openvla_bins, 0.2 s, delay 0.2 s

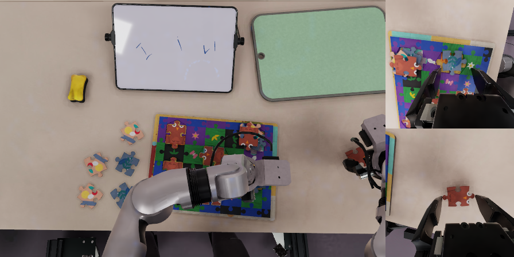R 376 67 818, -9 -3 100, 95 -30 8, 67. L 130 120 823, 30 26 92, 1 96 -28, 63. Camera 859, -1 -24 -97

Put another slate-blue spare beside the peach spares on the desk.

128 128 128 128 128 128 180 129 128 129 128 128 128 185
